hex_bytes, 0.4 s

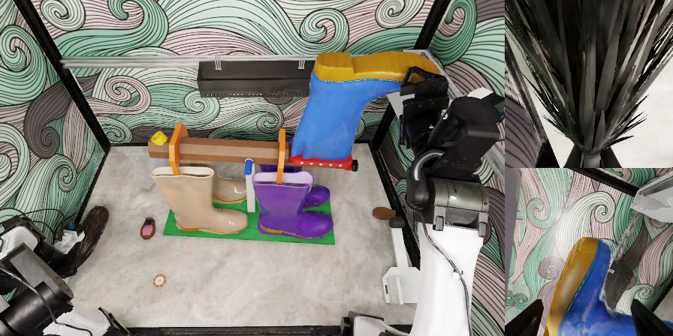R 299 330 461, 11 -3 99, 33 94 -1, 86. L -543 833 307, -1 100 6, 99 2 -13, 14. Camera 888, -1 77 64, 100 1 0

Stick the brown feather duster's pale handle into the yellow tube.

80080080080080080010F7F480681C7EE7F4800E0F
